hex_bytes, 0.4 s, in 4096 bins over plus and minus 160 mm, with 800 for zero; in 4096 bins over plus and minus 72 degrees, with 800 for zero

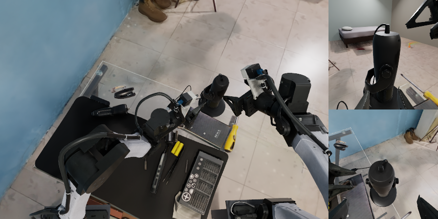R 223 657 359, -52 52 68, 80 2 60, 92. L 111 732 358, 80 3 60, 61 -2 -80, 34. Camera 862, -1 91 41, 100 1 0

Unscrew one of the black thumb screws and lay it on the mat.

8007D398A7F68058000008008348AD7F8810930A1F
